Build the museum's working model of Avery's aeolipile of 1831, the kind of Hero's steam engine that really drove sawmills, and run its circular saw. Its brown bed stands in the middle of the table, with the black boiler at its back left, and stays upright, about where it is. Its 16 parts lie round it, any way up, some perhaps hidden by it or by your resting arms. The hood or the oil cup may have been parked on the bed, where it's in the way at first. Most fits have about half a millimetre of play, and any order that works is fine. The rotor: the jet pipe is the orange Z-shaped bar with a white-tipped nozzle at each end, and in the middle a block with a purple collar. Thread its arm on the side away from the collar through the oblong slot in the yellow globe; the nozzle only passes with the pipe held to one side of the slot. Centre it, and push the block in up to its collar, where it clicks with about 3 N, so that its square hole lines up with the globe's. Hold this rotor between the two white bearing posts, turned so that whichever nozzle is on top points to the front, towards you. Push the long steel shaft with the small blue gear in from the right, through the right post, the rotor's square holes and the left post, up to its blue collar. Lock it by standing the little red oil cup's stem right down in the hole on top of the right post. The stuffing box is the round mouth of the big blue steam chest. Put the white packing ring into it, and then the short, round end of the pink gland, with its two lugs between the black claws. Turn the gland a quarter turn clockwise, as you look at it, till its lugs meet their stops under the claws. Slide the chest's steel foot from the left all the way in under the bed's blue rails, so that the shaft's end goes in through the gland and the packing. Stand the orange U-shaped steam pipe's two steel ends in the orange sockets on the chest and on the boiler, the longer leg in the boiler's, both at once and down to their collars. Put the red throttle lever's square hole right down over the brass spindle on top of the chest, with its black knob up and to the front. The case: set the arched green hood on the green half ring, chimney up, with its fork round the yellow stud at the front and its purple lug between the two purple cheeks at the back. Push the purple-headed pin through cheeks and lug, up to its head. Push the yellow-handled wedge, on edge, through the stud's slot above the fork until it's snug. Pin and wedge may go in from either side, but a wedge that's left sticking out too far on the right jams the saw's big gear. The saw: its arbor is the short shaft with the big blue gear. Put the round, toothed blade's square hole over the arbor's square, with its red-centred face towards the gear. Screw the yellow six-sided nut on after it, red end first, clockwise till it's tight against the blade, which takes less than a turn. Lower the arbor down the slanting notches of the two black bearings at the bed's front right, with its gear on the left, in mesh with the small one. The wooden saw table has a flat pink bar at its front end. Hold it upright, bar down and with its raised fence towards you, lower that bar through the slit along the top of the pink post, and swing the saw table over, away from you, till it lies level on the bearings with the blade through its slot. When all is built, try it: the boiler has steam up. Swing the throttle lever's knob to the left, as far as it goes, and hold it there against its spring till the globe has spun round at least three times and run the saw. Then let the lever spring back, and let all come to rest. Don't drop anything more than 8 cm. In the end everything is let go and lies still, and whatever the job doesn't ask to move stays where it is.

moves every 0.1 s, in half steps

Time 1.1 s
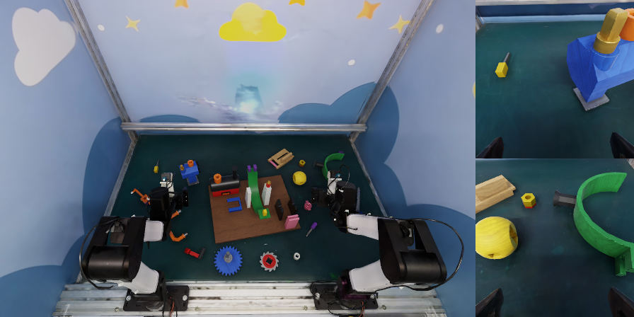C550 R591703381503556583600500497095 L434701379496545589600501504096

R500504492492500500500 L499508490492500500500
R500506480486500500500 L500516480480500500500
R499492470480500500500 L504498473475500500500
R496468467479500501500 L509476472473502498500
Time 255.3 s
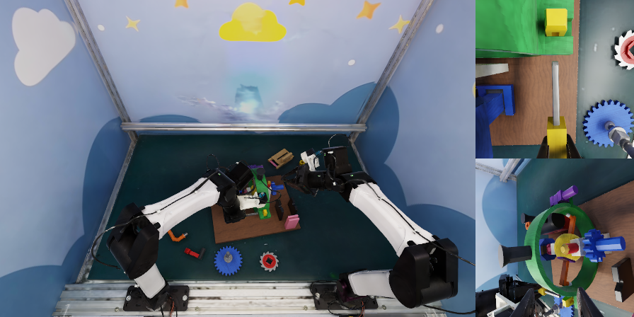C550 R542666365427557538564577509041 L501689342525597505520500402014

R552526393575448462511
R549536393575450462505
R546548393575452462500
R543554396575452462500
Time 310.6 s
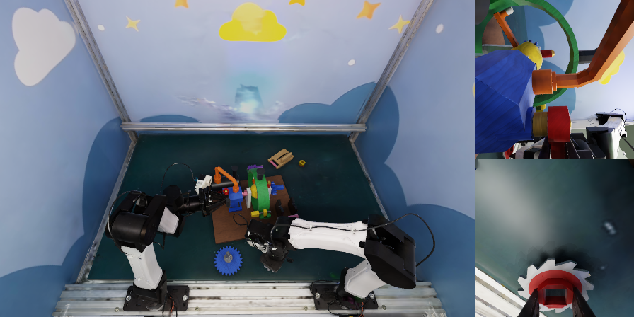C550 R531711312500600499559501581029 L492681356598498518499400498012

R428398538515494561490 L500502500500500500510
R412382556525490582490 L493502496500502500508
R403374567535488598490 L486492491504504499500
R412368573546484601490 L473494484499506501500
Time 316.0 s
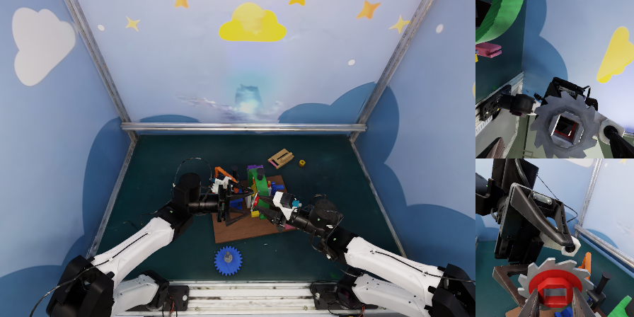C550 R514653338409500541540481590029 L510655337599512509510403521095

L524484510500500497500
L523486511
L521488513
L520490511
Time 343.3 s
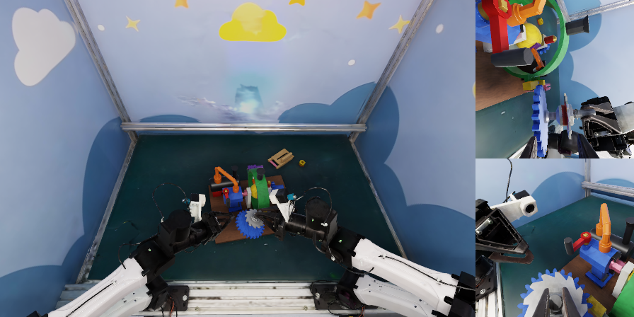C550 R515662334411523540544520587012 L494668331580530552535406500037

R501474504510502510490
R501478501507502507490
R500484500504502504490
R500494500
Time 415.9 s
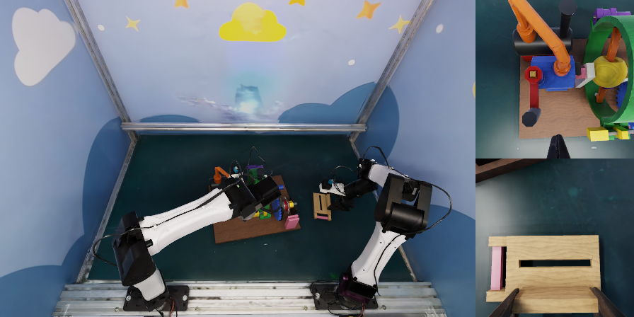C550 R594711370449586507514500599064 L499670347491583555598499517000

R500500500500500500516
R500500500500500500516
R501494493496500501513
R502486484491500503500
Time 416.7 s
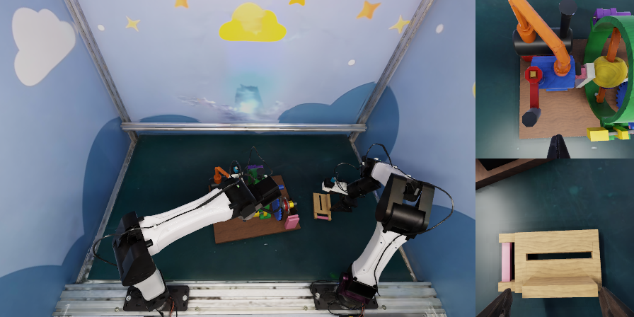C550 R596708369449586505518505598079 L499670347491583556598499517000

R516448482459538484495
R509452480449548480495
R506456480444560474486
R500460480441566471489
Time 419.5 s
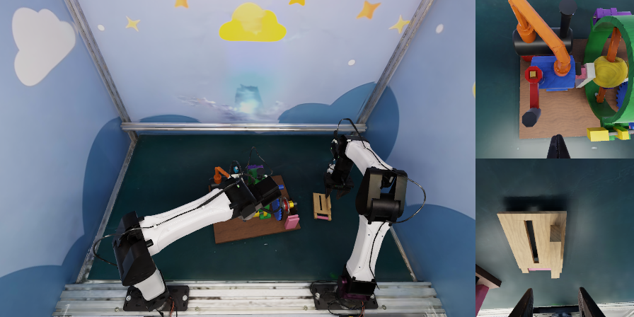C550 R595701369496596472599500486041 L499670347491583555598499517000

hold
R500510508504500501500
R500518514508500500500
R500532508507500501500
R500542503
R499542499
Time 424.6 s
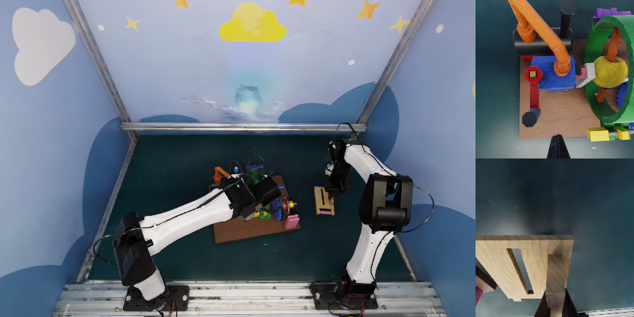C550 R592696368505599486600494494010 L499670347491583555598499517000

R455370508578466465491
R448380498588470467491
R446384502596474472491
R445392504602480481491
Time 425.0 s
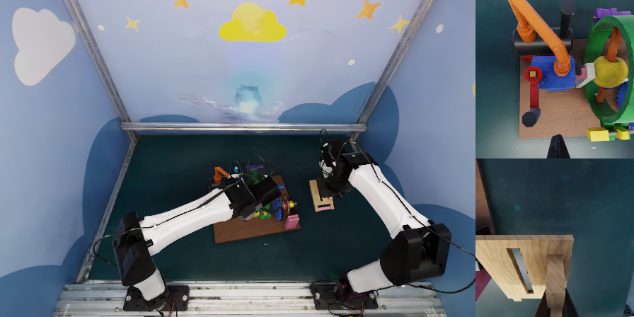C550 R581676360516594529597480510010 L499670347491583555598499517000

R441396505606484491491
R438408505610490506491
R434416501613494518491
R436432493609498536491
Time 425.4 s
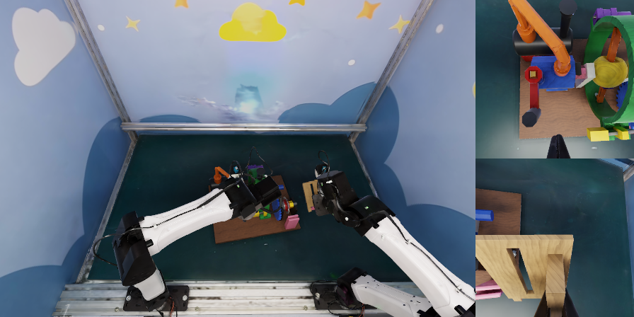C550 R571667352507570571596475515010 L499670347491583555598499517000

R435438485606500550491
R442456481590500560491
R446470477577500564491
R459492484555498553491
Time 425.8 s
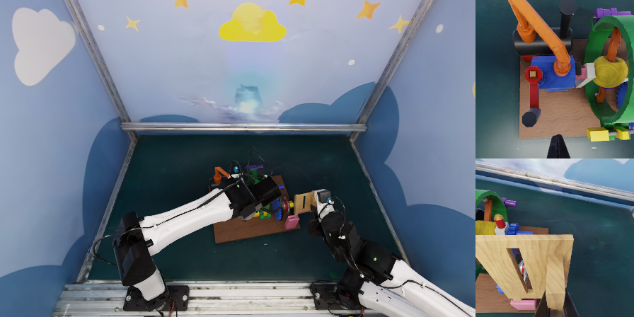C550 R562670343486539591598489519010 L499670347491583555598499517000

R468514487535498541491
R482516498522502528491
R489510503517504523491
R493494510515506521491
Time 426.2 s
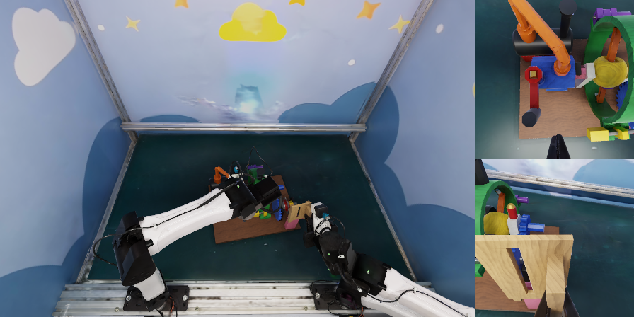C550 R559679340481533593597493522010 L499670347491583555598499517000

R494484511514506520491
R493480510511506517491
R493478510510506516491
R496478510510506516491
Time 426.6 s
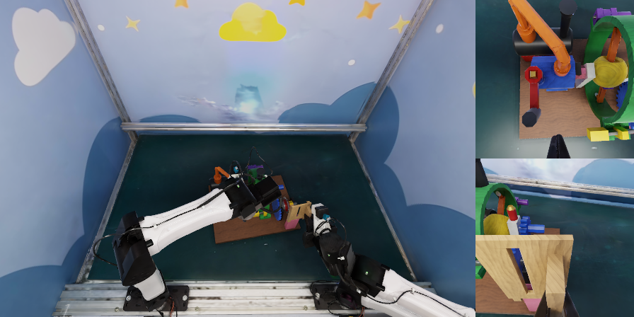C550 R559679341481531593598495522010 L499670347491583555598499517000

R496478510508506514491
R494478508508506514491
R494478508508506514491
R494478508510504513491
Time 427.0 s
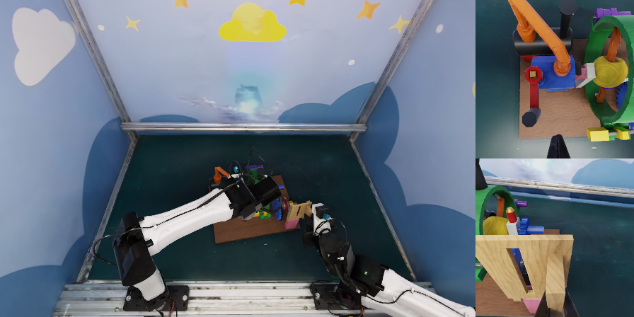C550 R559679341482530594598497520010 L499670347491583555598499517000

R496480507508502511491
R496484504506502509491
R497486503504502507491
R499492501
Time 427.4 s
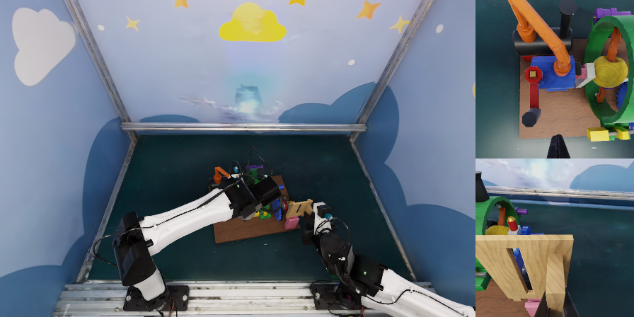C550 R559677342482526595598501519010 L499670347491583555598499517000

R499496501
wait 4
R499504499
R499508499
R499514499500498497491
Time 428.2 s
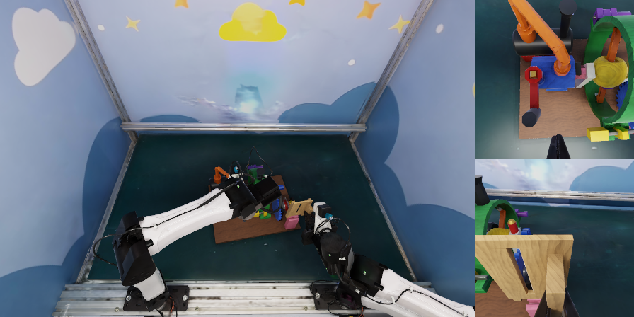C550 R559676342482525595598501518010 L499670347491583555598499517000

R499520499
R500524497
R499516499
R497510497
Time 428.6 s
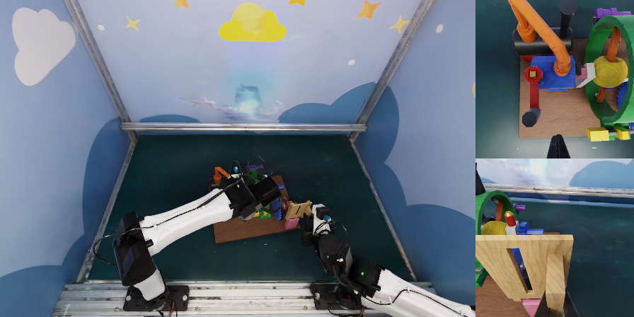C550 R559680342482526595598500519010 L499670347491583555598499517000

R496506499
R499506499
R500504500
hold
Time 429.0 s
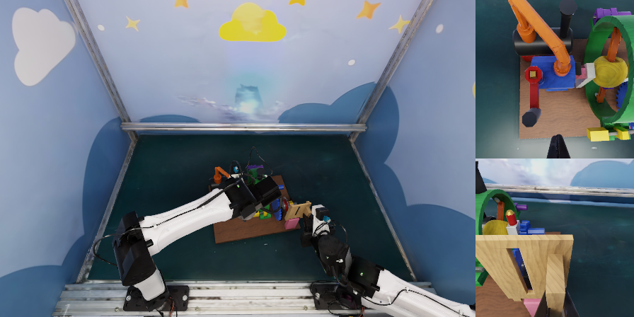C550 R559680342481526595598501519010 L499670347491583555598499517000

hold
hold
hold
hold
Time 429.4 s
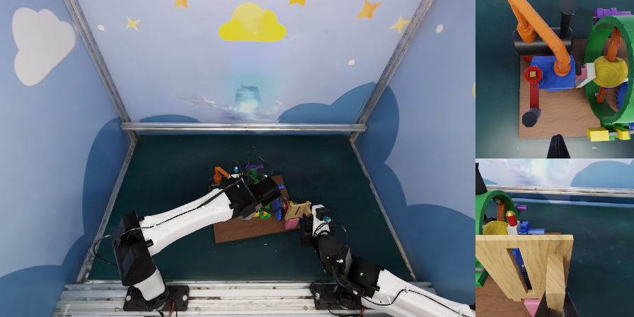C550 R558680342481526595598501519010 L499670347491583555598499517000

hold
hold
hold
R503498500
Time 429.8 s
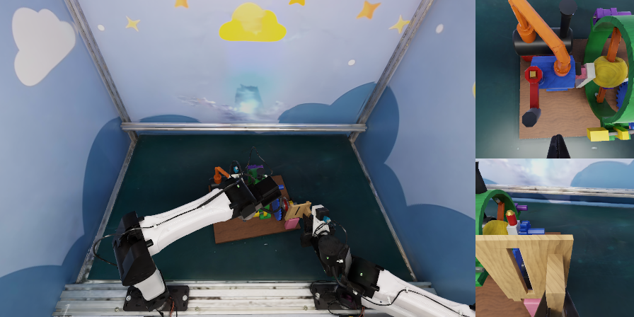C550 R559680342481526595598501519010 L499670347491583555598499517000

R507502501500504500491
R508508500
R509514497497506497491
R504514496
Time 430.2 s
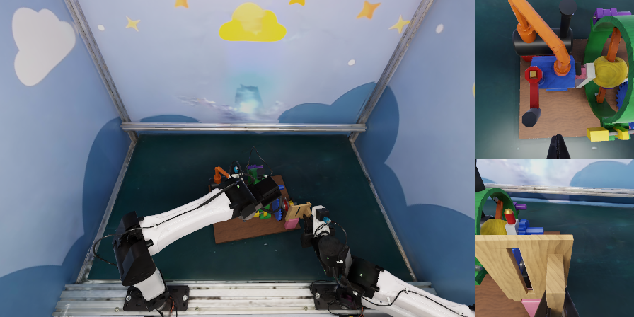C550 R559681341482525595598500519010 L499670347491583555598499517000

R499510496499502499491
R493514496499498501491
R489516497
R490518499496494501491
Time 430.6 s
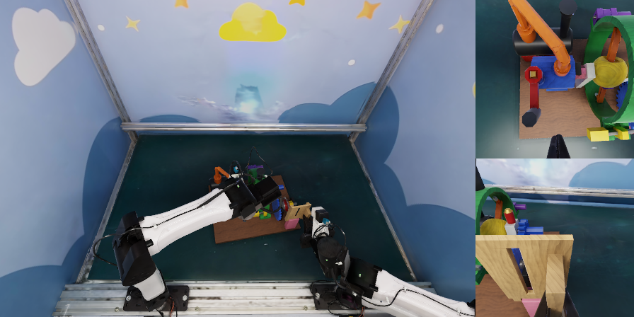C550 R559682341482525595598500518010 L499670347491583555598499517000

R490516501496494501491
R494518503496492501491
R496520504496492499491
R500520506497494497491
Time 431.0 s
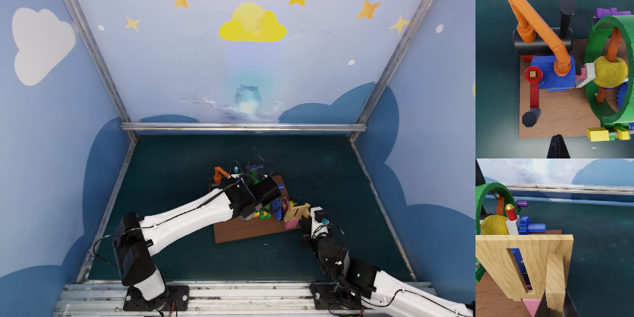C550 R558684342480525595598500520010 L499670347491583555598499517000

R501516504497494497491
R504514501
R507514501496498499491
R507512499497502497491
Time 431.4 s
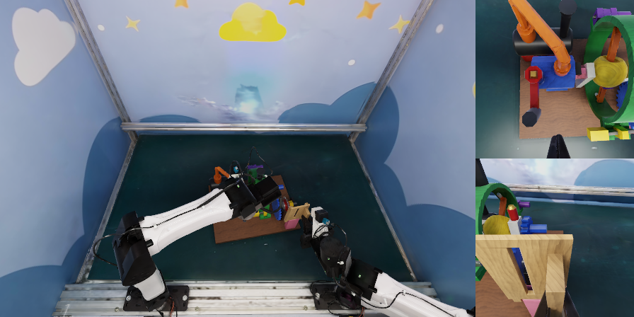C550 R558684342478524594597501522010 L499670347491583555598499517000

R507510496497504497491
R506510494497506497491
R506514494497508497491
R503516494496508499491
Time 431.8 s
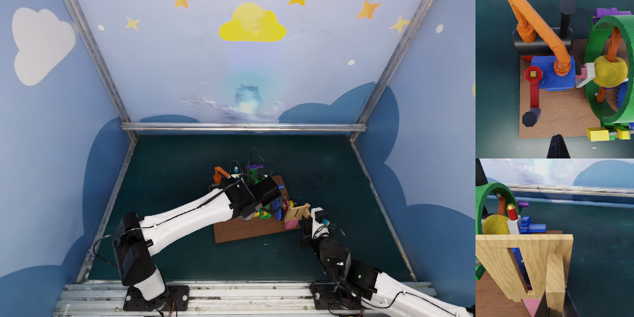C550 R558684341480524595598500521010 L499670347491583555598499517000

R499518496497508500491
R499520499496506499491
R497524500496504499491
R501524501493504499491
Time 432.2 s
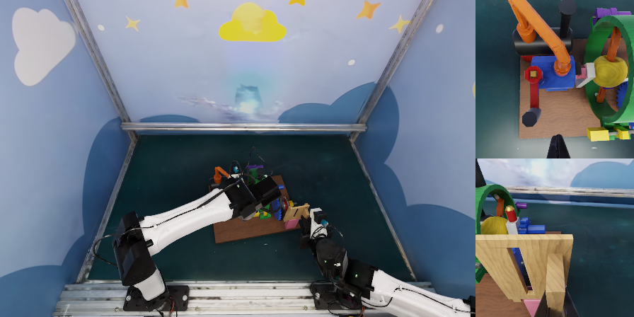C550 R558684342482523596598500518010 L499670347491583555598499517000

R504526504493502499491
R506526503493500499491
R507526501493498499491
R506524500493496499491
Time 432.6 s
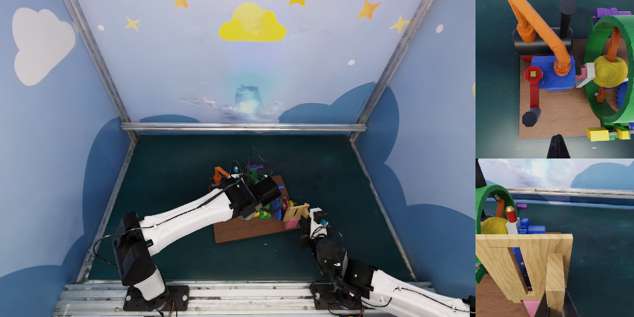C550 R558684342481522596598500519010 L499670347491583555598499517000

R506522497492496497491
R506522497492498497491
R504524499492500497491
R504524499492500497491
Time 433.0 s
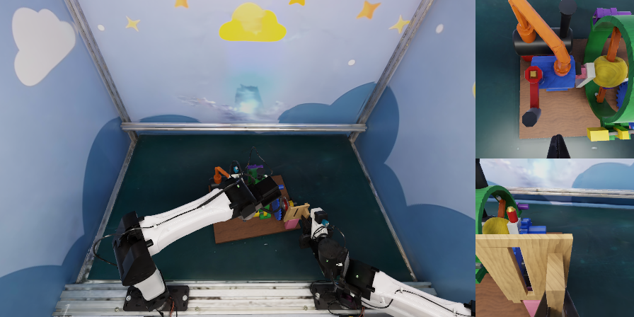C550 R558684342480522595598501520010 L499670347491583555598499517000

R504524499492500497491
R500500500500500500491
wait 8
R500502500
R503506500
R503508500
R506508500
R506508500
R500500500500500500491
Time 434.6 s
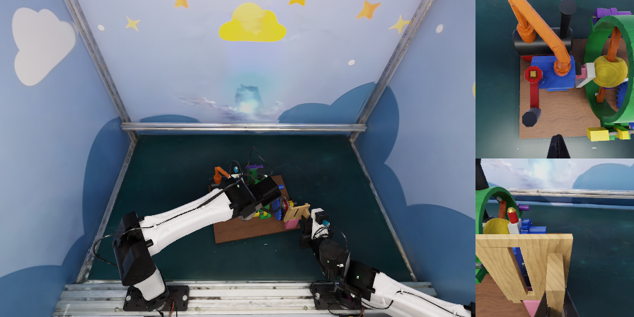C550 R558684342479521596598502521010 L499670347491583555598499517000

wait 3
R501502501
R503502500
R503506500497502497491
R503508500496502496491
R506510500496502493491
R506514500494502491491
R506516497493502490491
R506518497492502489491
R506520497492502489491
R507520499492504489491
R507520499492504489491
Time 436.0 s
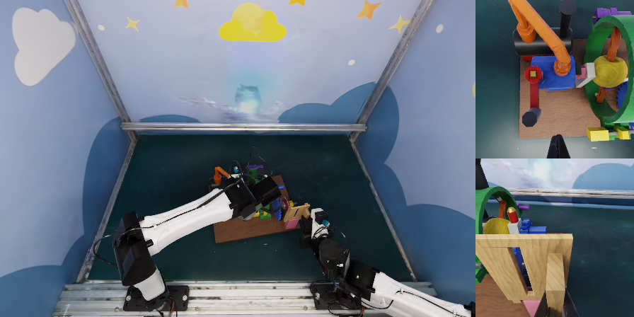C550 R558684342480522595598501521010 L499670347491583555598499517000

R509520497492504489491
R510520499493502490491
R510520499493502490491
R509522497493502490491
R507520496493502490491
R507520496493502490491
R509520497493502490491
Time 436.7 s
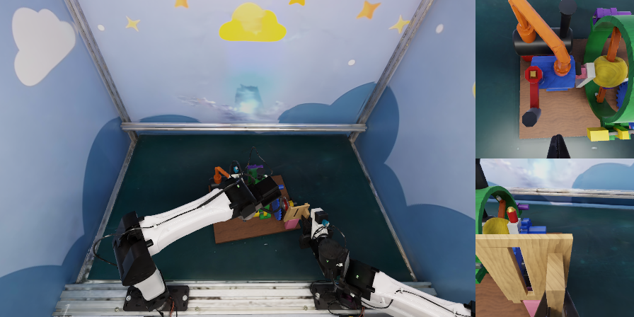C550 R558684342480522595598501520010 L499670347491583555598499517000

R510520499493502490491
R507520499493502490491
R506518497494500491491
R504516499494500491491
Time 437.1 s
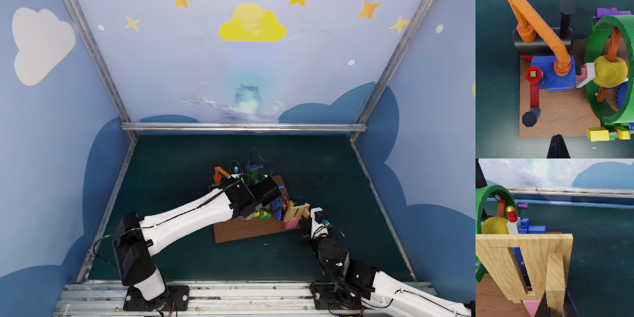C550 R558684342480523595598501520010 L499670347491583555598499517000

R504516496496500493491
R503516497496500493491
R503516497496500493491
R504516499496500493491
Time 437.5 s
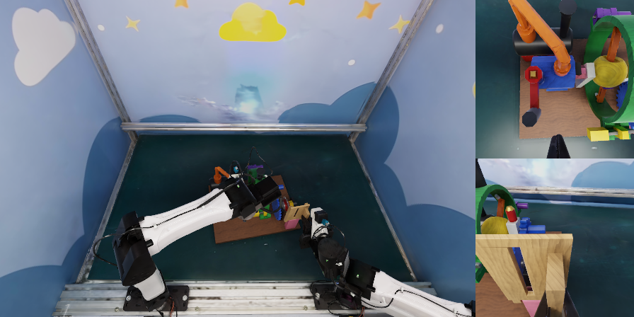C550 R558684342481523595598501520010 L499670347491583555598499517000

R504514499496500496491
R500512500
R499516499490496496491
R496522499483494494491
R493526499472492491491
R492530497462490490491
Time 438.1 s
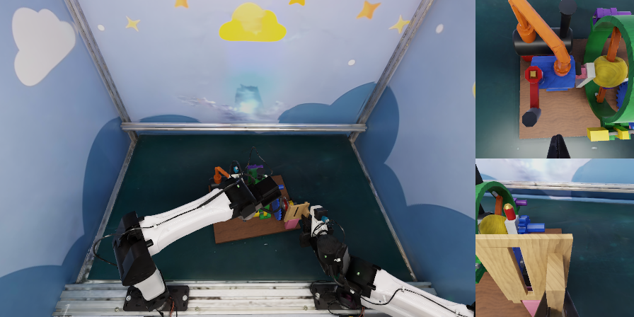C550 R558683343481529594598501520010 L499670347491583555598499517000

R492532497451488487491
R490536496442488487491
R490536496435488488491
R490534493432488488491
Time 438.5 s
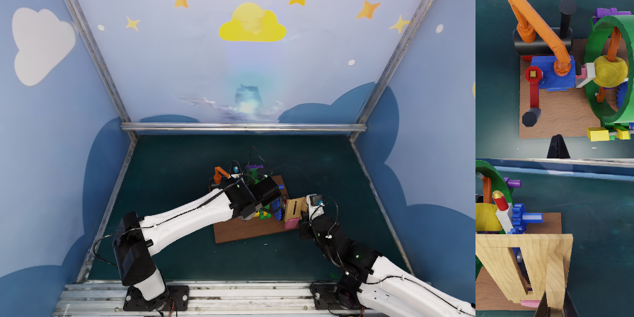C550 R558683346483552584598500520010 L499670347491583555598499517000

R492534489429490488491
R493534487428490490491
R494532486428492490491
R496530484427492491491
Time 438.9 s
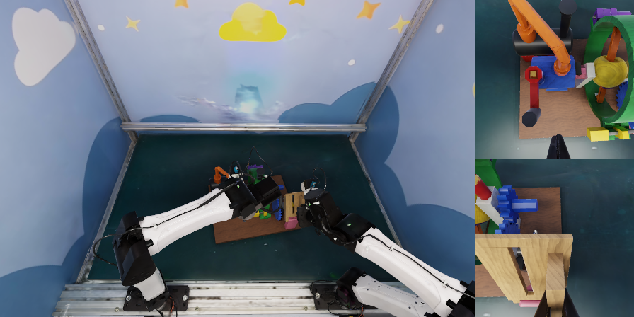C550 R558684350488576564598500518010 L499670347491583555598499517000

R494524491432494491491
R494520500438494491491
R494520506449496494491
R494516511458498497491
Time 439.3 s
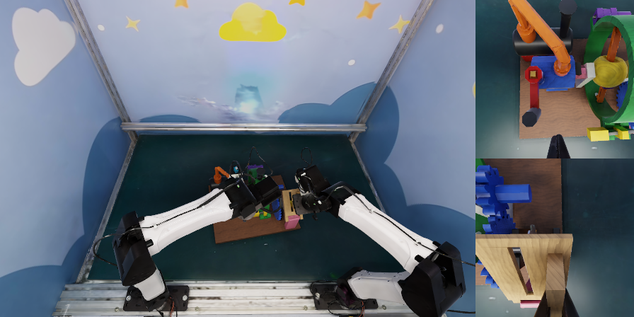C550 R557686354493592539598500518010 L499670347491583555598499517000

R494512508470498498491
R494510508477496500491
R496508504487498501491
R496506501494498503491
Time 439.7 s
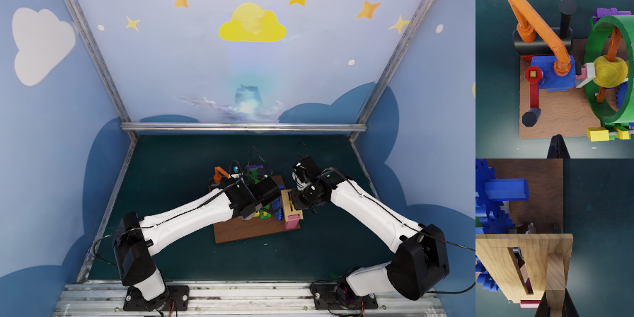C550 R557687355495596529598500518010 L499670347491583555598499517000

R496504501
R496504501
R496504501
R496504501
R496504501
R496504501
R496504501
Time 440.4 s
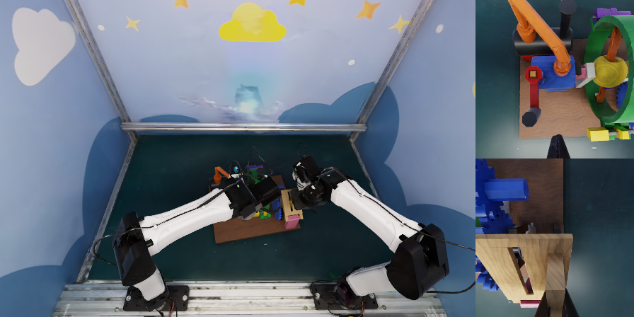C550 R557687355494596528598500518010 L499670347491583555598499517000

R494504500
R496504501
R496504501
R496504496494498500491
R494508491489498500491
R494508494482496498491
R493510496477496497491
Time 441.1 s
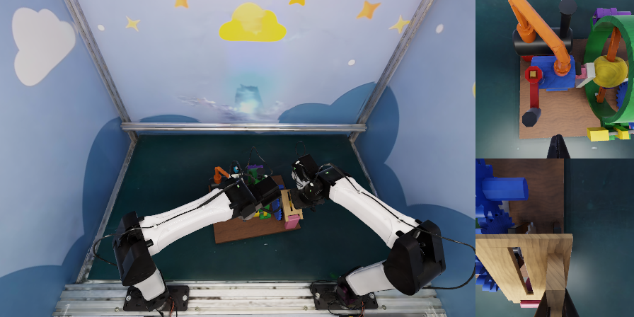C550 R556687356495597524598500519010 L499670347491583555598499517000

R493510499475498497491
R491508503475498497491
R492506500482498498491
R493504499486498500491
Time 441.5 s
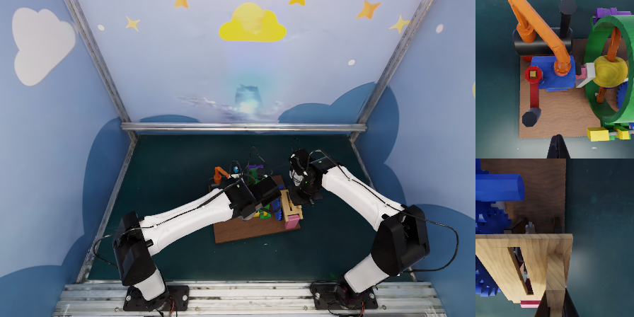C550 R556688357497599513598500519010 L499670347491583555598499517000

R493504499490498501491
R493502499492498500491
R493502499
R494500497
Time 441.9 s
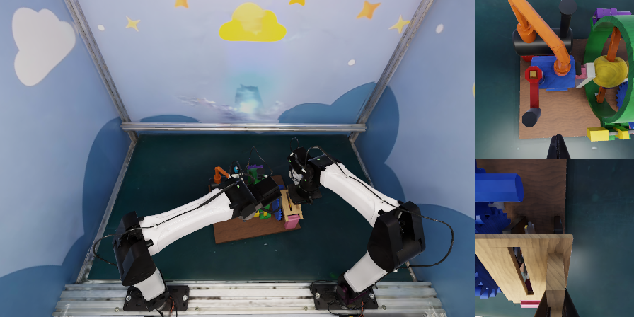C550 R556689357498599510598500519010 L499670347491583555598499517000

R493500496
R494500497
R494500497
R494500497
R493500496
R493500499
R493498499
R493496499
R493496501
R493494501
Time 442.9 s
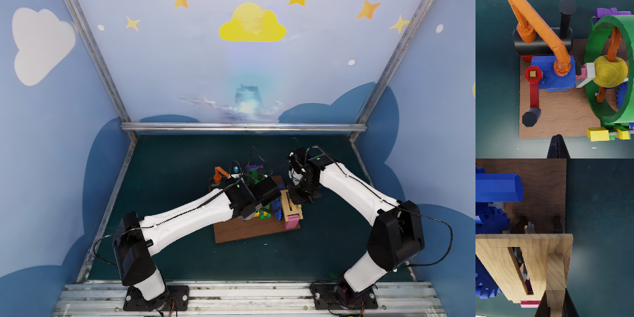C550 R556689357498600509598500519010 L499670347491583555598499517000

R491494503
R491494503
R490494501
R490492501
